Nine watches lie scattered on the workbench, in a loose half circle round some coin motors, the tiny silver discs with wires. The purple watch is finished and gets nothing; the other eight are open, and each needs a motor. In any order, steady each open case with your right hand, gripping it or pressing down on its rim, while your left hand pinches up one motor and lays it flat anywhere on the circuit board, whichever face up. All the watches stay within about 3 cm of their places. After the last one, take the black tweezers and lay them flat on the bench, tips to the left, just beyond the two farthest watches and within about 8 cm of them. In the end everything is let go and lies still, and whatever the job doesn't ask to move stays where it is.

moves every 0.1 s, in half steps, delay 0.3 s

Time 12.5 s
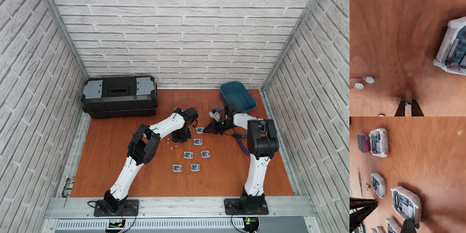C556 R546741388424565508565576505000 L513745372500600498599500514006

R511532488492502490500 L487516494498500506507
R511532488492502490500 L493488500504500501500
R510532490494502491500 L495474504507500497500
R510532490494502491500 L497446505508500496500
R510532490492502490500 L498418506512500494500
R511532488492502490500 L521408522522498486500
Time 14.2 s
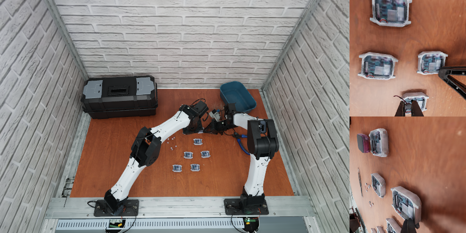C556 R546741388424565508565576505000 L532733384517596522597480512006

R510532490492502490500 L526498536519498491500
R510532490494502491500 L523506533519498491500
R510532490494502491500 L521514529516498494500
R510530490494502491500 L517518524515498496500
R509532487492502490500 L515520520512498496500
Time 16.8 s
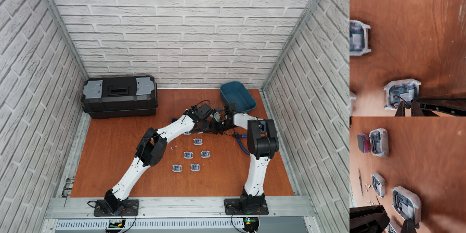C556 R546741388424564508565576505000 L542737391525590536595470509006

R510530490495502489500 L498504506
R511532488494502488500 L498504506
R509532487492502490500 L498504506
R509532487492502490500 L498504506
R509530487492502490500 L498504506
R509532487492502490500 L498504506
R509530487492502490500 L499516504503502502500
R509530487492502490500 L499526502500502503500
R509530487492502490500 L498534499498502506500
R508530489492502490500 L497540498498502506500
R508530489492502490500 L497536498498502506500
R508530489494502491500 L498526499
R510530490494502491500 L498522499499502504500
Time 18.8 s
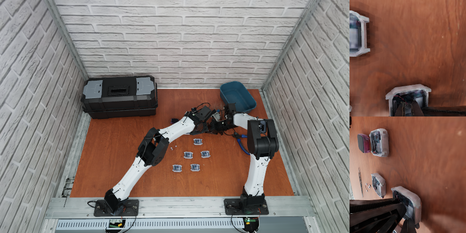C556 R546741388424564508565576505000 L541742391523591535595472510006

R509530487492502490500 L492536497495502507500
R506530487492500490500 L488538496495502507500
R506530487492500490500 L491536496495502507500
R506530487495500489500 L492536497495502507500
R505530489495500489500 L492536497495502507500
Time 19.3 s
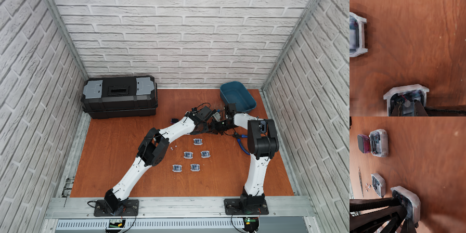C556 R546741388424564508564576505000 L542742391523590536595472510012

R504500498504500491500 L496508499499502502500
R502470504511502491500 L499478504504502498500
R503442507516502492500 L499434504505502496500
R501414508517502493500 L501392506506502495500
R494410515515502496500 L478380499500504500505
R481418523511502498500 L454382492492506504505
R469436530509502501500 L421420476486506510500
R464452531506502502500 L400444469481506513500
R467464530 L397456472485506511500
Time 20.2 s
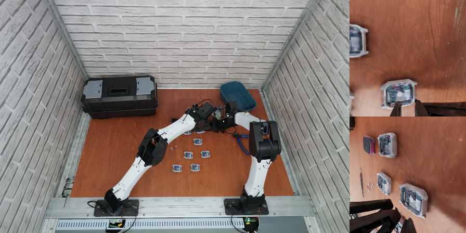C556 R546735390427567511568573508000 L542732391523591535596472508016

R467476533 L402466473486506510500
R467486533 L407476469486508510500
R467490530499504502500 L416478470485510507500
R465488532 L416482473487510505500
R465486536503506502500 L414484473487508505500
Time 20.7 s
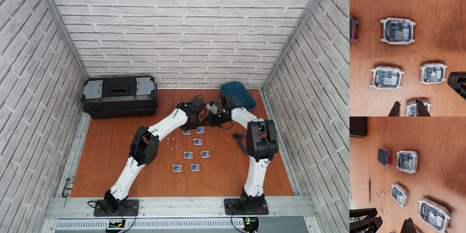C556 R540732395427567512568573510000 L524729386514596524598483510016

R466486537503506502500 L416486473488508506500
R468488539505504503500 L422492475489508505500
R469488537505504503500 L431496476489508505500
R474488533505504503500 L441498480490508503500
R475486529506504502500 L452494485493508503500
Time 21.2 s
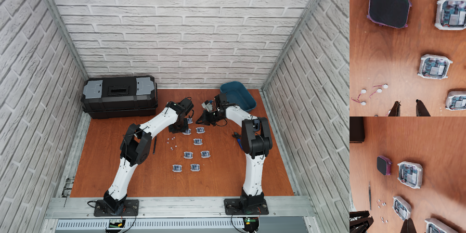C556 R534734399427568511568573507000 L508733382507599513599491509016

R480482525508504503500 L465486487496506499500
R484482523508502503500 L474486489498506499500
R487482522508502503500 L481484492498504499500
R488484521508502503500 L482488495
R487486518508502503500 L483488496500504497500
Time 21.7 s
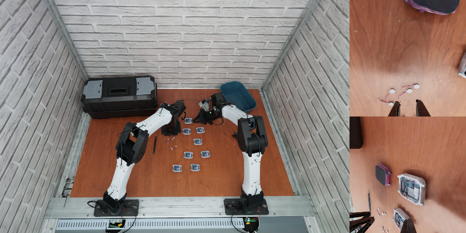C556 R531736402427568511569573506000 L499738379503600506600497507016

R487484518508502503500 L481494496497502498500
R486484517508502503500 L481494496497502498500
R487486518507502505500 L483496496498502499500
R487484518507502505500 L486496495
R488482516508502503500 L489494495
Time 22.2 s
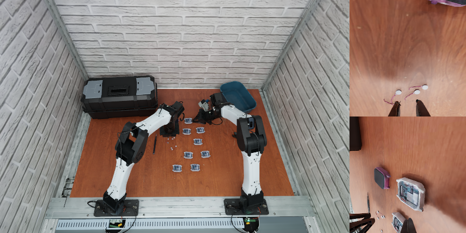C556 R531738403427568512569573505000 L498739378502600505600498506016

R490478515508500503500 L491490499
R490474515508500503500 L490490498
R490474515508500503500 L491490496
R490476515508500503500 L491490496
R491478513506500502500 L491490496
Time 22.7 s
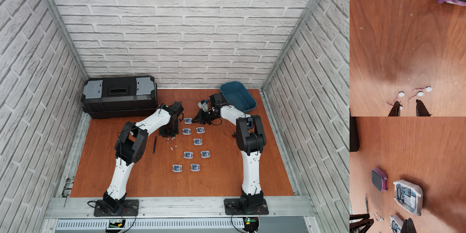C556 R530739404427568512569573505000 L497740378502600504600498505016

R490478510505500503500 L491488496
R490478510505500503500 L491488496
R491478509505500503500 L491488499
R491478509505500503500 L493486500
R491478509505500503500 L494486498
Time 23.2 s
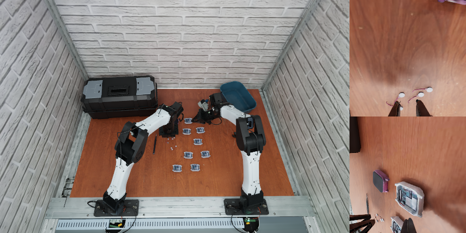C556 R530738404427568512569573505000 L497741378501600504600498505016

R491478509505500503500 L494486498
R491478509505500503500 L494486498
R491480509505500503500 L494486498
R493482507 L494486498
R494486505 L494486498
R495486504 L496484499
R497486505 L499484502
R497488505 L502488501
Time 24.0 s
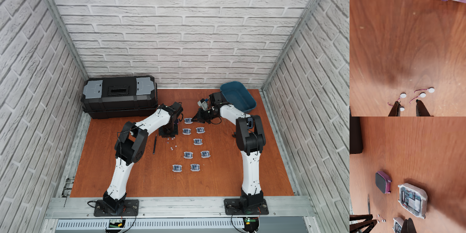C556 R529737405427567513568573506000 L496741378501600503600499505016

R497486505 L503492500
R497488505 L501494498
R497488505 L501494498
R497488505 L501494498
R498488503 L501494498
R498488503 L501494498
R494500501502500501500 L498506499496500502500
R494512498497500500500 L497518500493500503500
R495520497 L497526498492500504500
R498528496496500499500 L495536497491500506500
R501532496494500498500 L495540497488500506500
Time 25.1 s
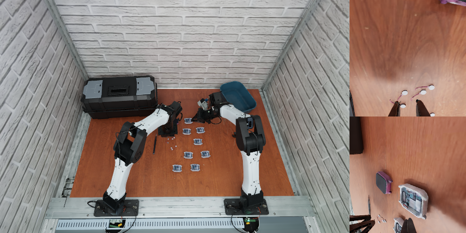C556 R529737405427567513568573506000 L496739378502600504600498505017

R502530494493500500500 L496546495488500506500
R502528494494500498500 L496546495488500506500
R502524494 L496542495490500508500
R503526492494500498500 L496542495490500508500
R506532492493500500500 L496542495490500508500
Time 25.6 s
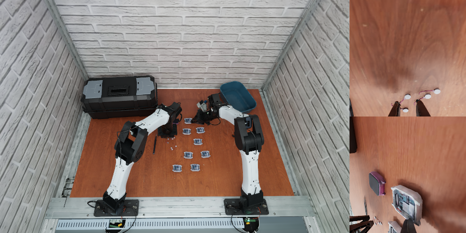C556 R529741404427568511569573504000 L495743377501600501600499505017

R507536490491500499500 L496542495490500508500
R508542489491500499500 L496542495490500508500
R508542489491500496500 L495542494490500508495
R508542489492500494500 L495542494491500506495
R508540489492500494500 L495542494491500506495
